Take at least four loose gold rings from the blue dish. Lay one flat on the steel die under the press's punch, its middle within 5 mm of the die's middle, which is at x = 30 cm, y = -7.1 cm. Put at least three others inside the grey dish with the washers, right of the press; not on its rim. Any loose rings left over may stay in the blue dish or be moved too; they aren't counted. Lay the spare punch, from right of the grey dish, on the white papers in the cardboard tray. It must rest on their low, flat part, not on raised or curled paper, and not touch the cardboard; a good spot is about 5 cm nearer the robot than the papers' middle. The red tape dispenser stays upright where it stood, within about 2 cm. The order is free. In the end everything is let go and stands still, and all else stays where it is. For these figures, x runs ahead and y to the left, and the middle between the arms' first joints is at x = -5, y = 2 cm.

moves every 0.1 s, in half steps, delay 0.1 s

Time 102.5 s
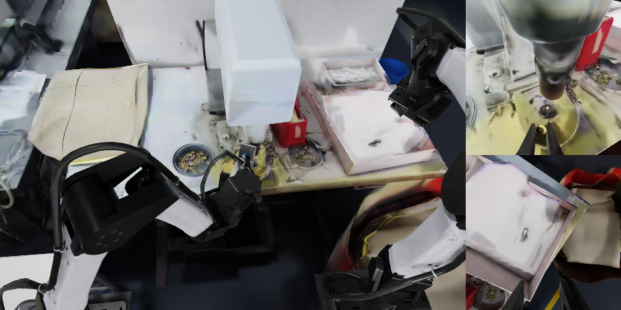C554 R604633375532591525564498424034 L510669362527538588595500470010

L501506496
L499504494
L499504492
L499504492
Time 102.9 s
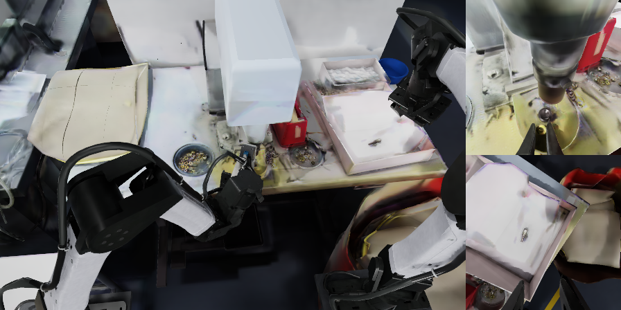C554 R604633375532591525564498424034 L510669363526538589596500471010

L500504490
L500504490
L499504492
L497504493
L496504497
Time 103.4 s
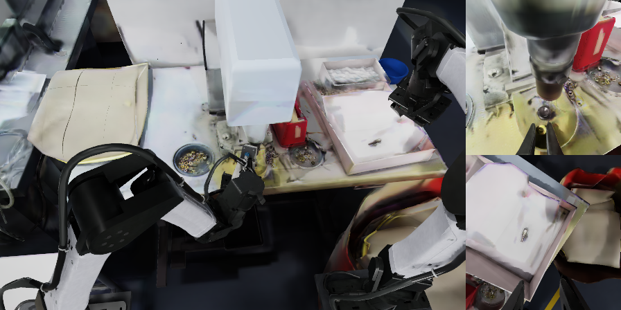C554 R604633375532591525564498424034 L510669362525537589596501472010

L498504498
L498504498
L498504498
L498504498
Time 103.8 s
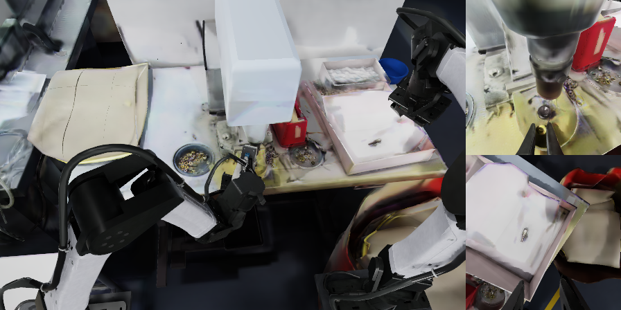C554 R604633375532591525564498424034 L510669362525537589596501473010

L498504500
L498504500
L498504500
L498504498
L498504500
L498504498
L498504498
L498504500
L498504498
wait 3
L498504500500500502514
L498504498500500502508
hold
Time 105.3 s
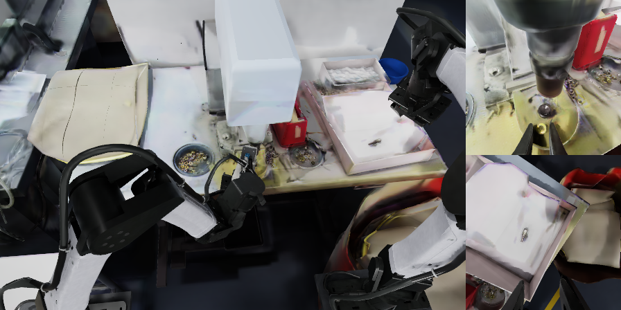C554 R604633375532591525564498424034 L510669362525538589596502473018

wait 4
L499498504
L501498508
L501500508
L500502510
L500502510
L502502511
L503502509
L503502509
L503502509
L503502509
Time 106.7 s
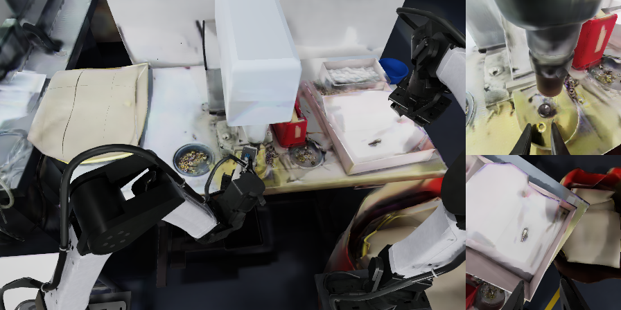C554 R604633375532591525564498424034 L510669362525538589596502473019

L503502507
L503502507
L503502507
L503502507
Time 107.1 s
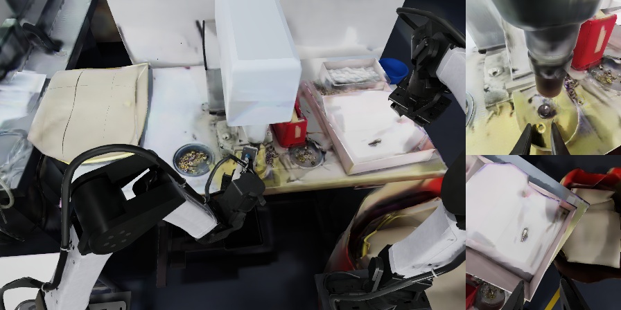C554 R604633375532591525564498424034 L510669362525537589596502473019

L501502504
hold
hold
hold
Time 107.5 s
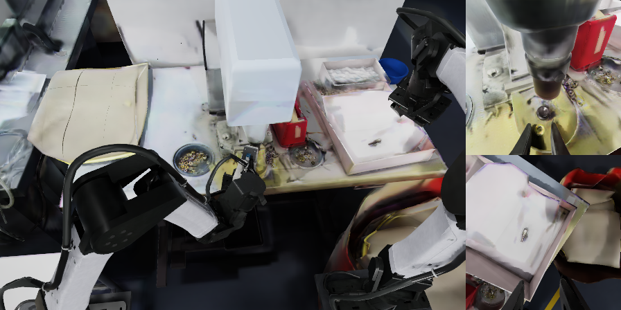C554 R604633375532591525564498424034 L511669363525537590596502473019

L499500504498500498500
L499498506
L499500506
L499502506
L499502504
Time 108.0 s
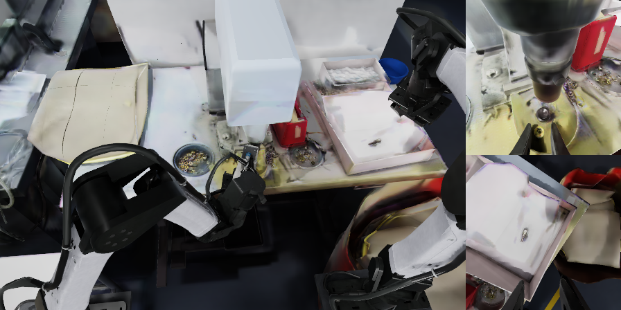C554 R604633375532591525564498424034 L511669363525537589596502472019

hold
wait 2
L498502502500498500495
L498502502500498500495
L498502500500498500494
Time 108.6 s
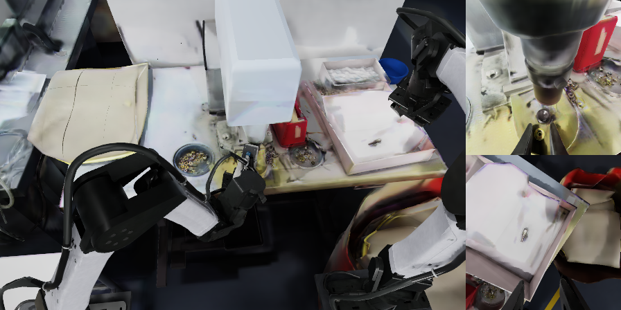C554 R604633375532591525564498424034 L511669364525537589596502473016

L500502498500498500495
L500502498500500500495
L503502496500500500495
L503502496500500500495
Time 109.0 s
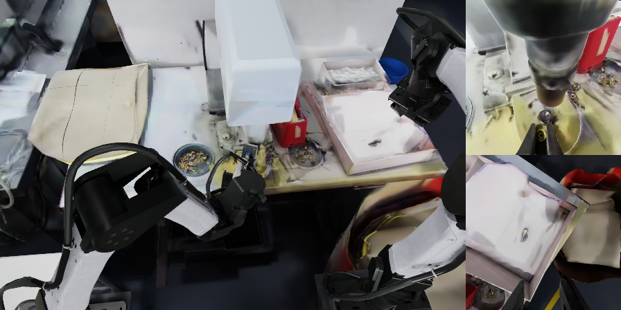C554 R604633375532591525564498424034 L510669364524537590596502473010

L503502496500500500495
L501502496500500500507
L501502496
L501492496502502498500
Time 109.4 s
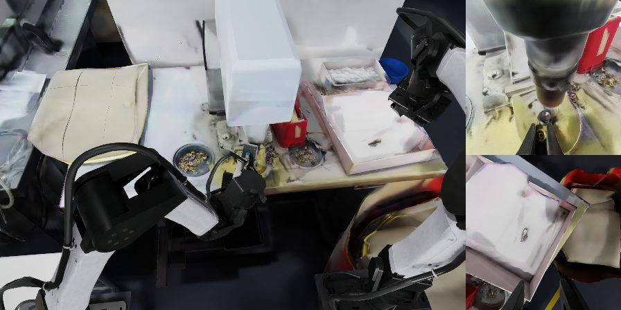C554 R604633375532591525564498424034 L510669364524537590596502473010

L501482496507502497500
L501476494511502498500
L497470493514502498500
L493470493516502499500
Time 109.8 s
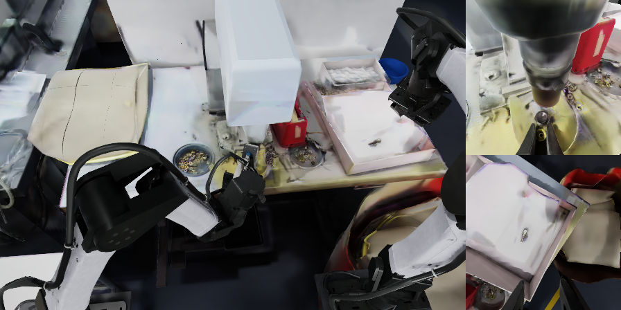C554 R604633375532591525564498424034 L511669364527535590596501471010

L491472492516500499500
L489480492516500499500
L489484492516500499500
L491486492512498502500
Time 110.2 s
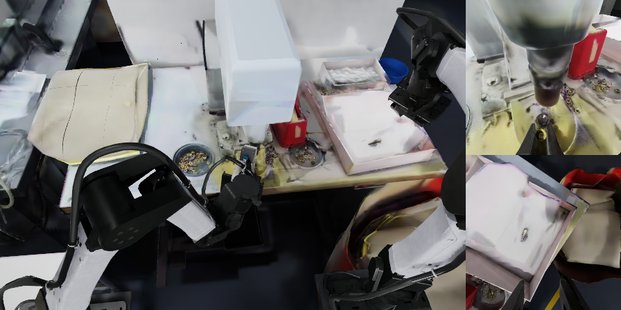C554 R604633375532591525564498424034 L511668364529528592595500470010

L491484492508498503500
L495476495508498499500
L495474495506496499500
L495474495507496497500
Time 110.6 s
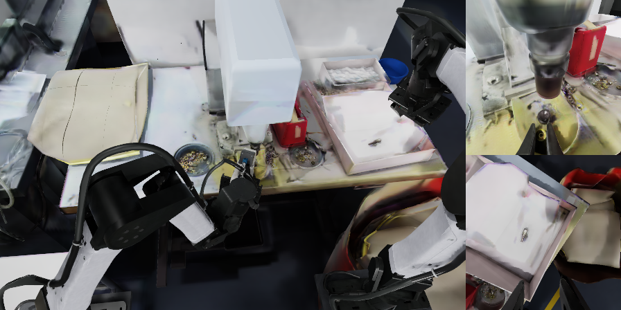C554 R604633375532591525564498424034 L510669363529527592595502469010

L495476495507496497500
L494474499507496497500
L496476501505496497500
L500476500
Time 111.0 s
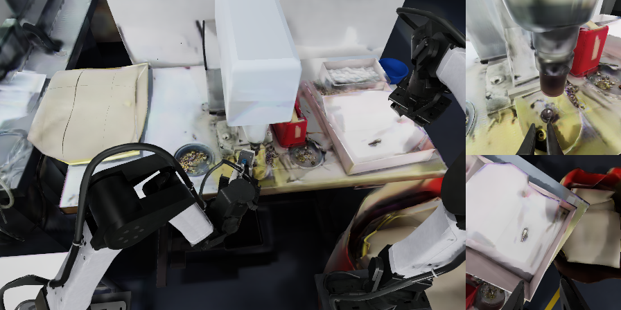C554 R604633375532591525564498424034 L509669363528526592595503470010

L502476500
L504476501
L504482499
L504490499
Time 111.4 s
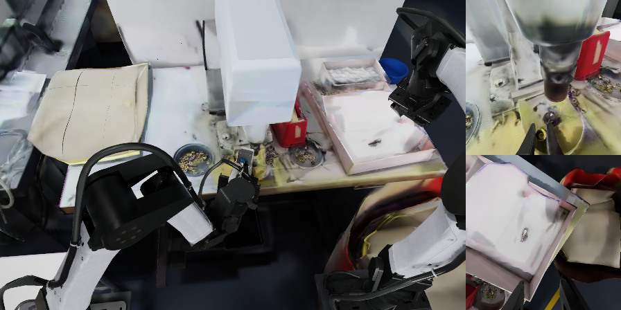C554 R604633375532591525564498424034 L509667364527525593596503472010

L502498498
hold
L502500498
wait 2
L507498505
L510498510502500498500
L515496517
L519496521503498496500
L519498521
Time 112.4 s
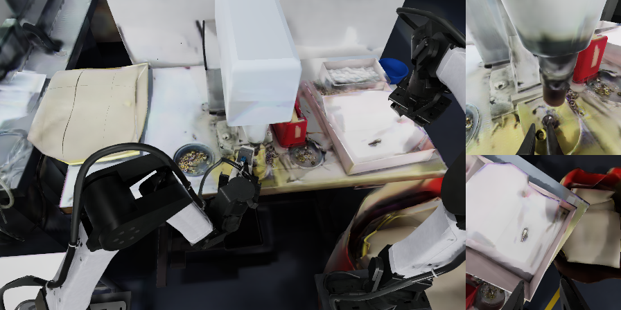C554 R604633375532591525564498424034 L510665364527524593596502471010

L515508521
L513518520500498500500
L511524520
L509532520
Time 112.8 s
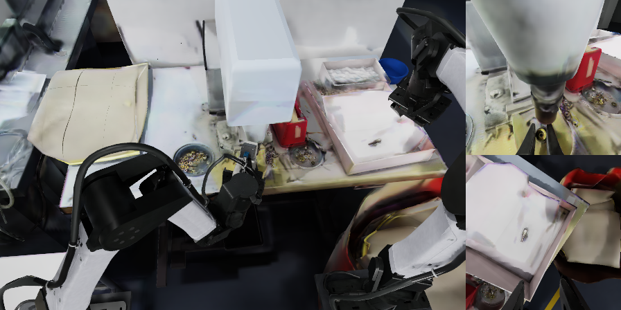C554 R604633375532591525564498424034 L512662365528521594596499471010

L505538517497498506500
L503538517497498506500
L504534515
L502532514
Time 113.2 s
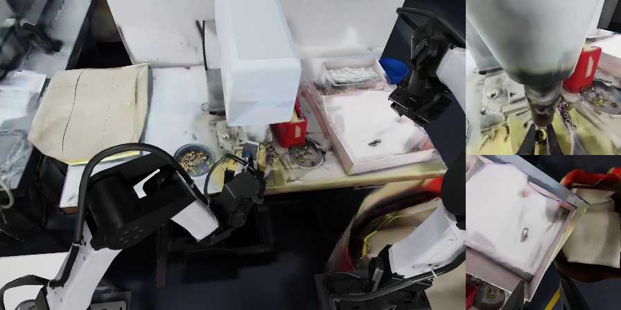C554 R604633375532591525564498424034 L513663366528521594596500471010

L502530512
L502530512
L502530512
L502530514
L500524510
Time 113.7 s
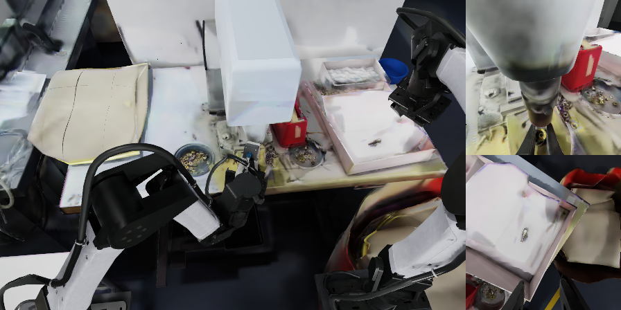C554 R604633375532591525564498424034 L513666366528522594596500471010

L499512506
L499504506
L497502506
L497502504
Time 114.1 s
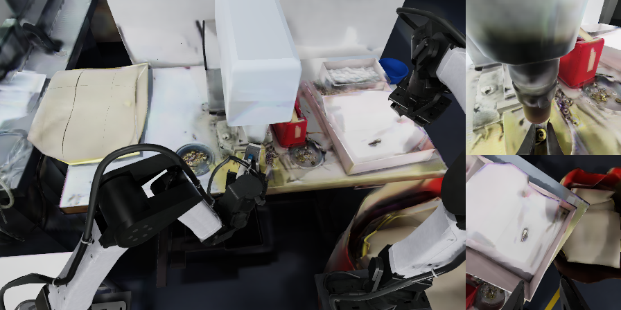C554 R604633375532591525564498424034 L514667367528522593596501471010

L495502503
hold
hold
hold
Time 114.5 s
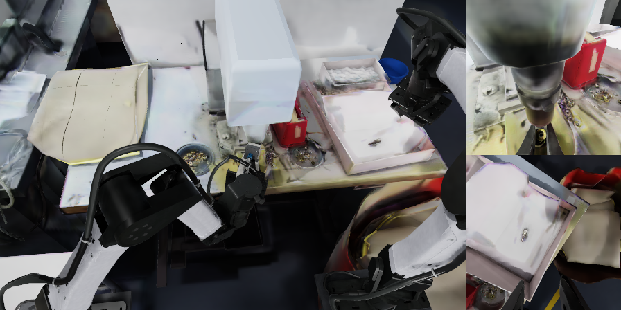C554 R604633375532591525564498424034 L513667367527522594596501472010

hold
hold
L500502498500500500521
L500502498500500500521
L500502498500500500511
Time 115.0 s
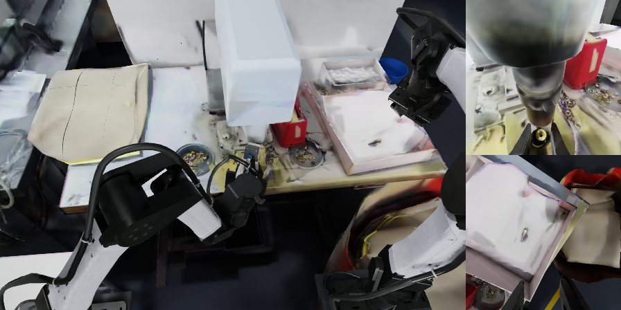C554 R604633375532591525564498424034 L513667367527522594596501472024

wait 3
L499492496
L497484491500502498500
L491478468
L485470445
L478458427
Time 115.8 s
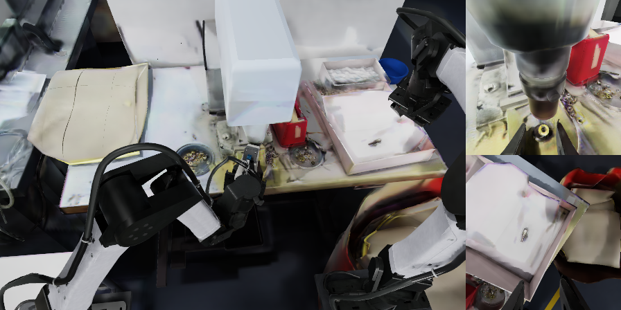C554 R604633375532591525564498424034 L511669365526525593596503472030

L482446414503500494500
L484446426503498492500
L483452442503496492500
L483464467501494492500
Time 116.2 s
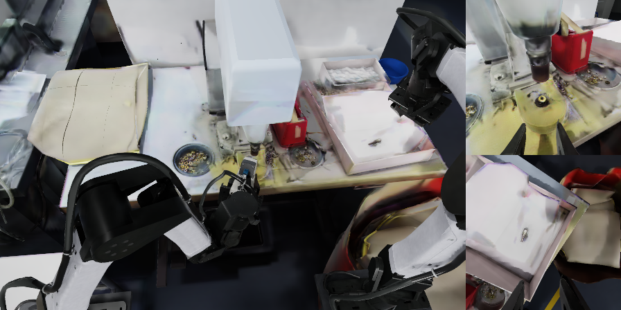C554 R604633375532591525564498424034 L510665354528524593595504470030

L487472480501494494500
L492474488501496494500
L494474489501498492500
L496472487503498492500
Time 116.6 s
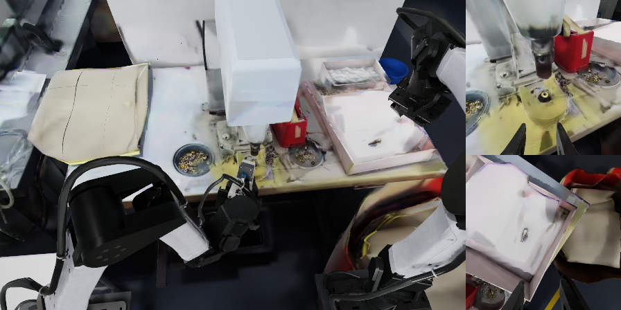C554 R604633375532591525564498424034 L508665353526525593596505472030

L496472487503498492500
L499476492503500494500
L499486496
L498496498
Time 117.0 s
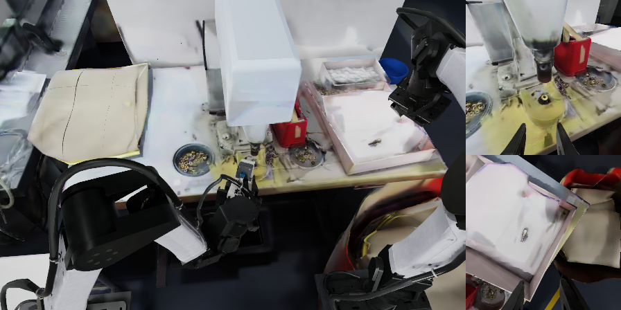C554 R604633375532591525564498424034 L508661351527523594596503472030

hold
hold
hold
hold
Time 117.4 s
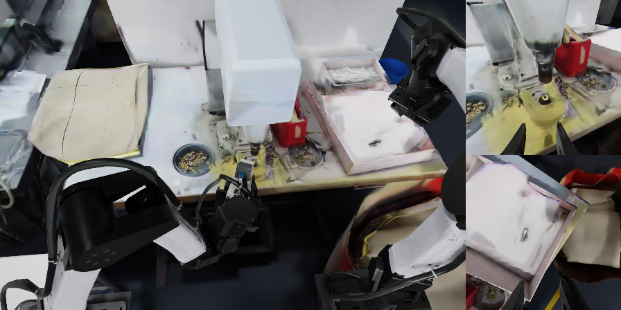C554 R604633375532591525564498424034 L508661351527523594596503472030

hold
hold
hold
hold
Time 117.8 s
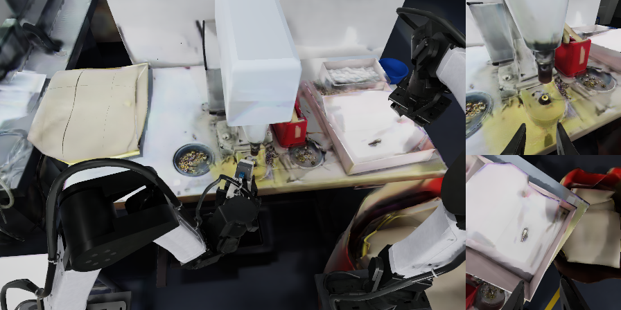C554 R604633375532591525564498424034 L508661351527523594596502472030

hold
hold
hold
hold
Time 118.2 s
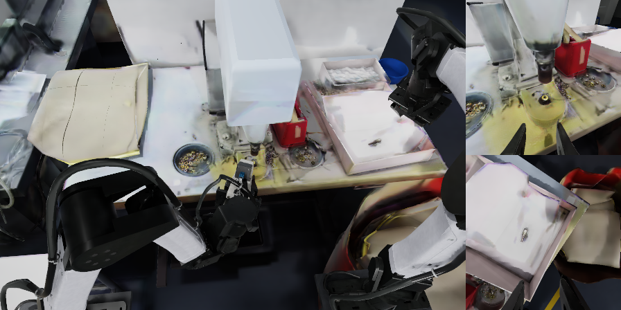C554 R604633375532591525564498424034 L508661351527523594596502472030

hold
hold
hold
hold
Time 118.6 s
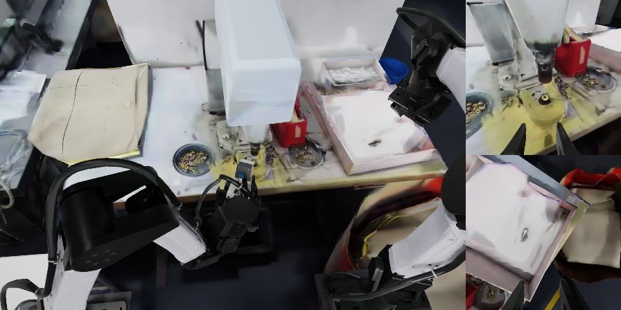C554 R604633375532591525564498424034 L508661351527523594596502472030

done
